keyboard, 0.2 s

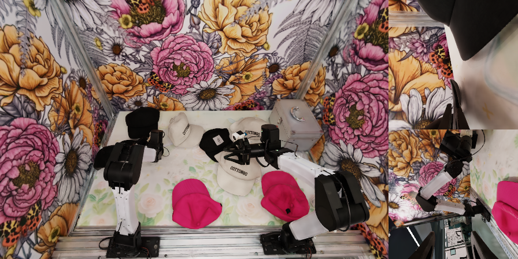R 126 649 425, -99 11 -4, 12 98 -15, 47. L -324 806 596, -79 33 52, 27 94 -20, 6. Camera 866, -1 76 65, 100 1 0

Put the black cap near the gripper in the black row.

L> d4 f7 s1 e1 x3
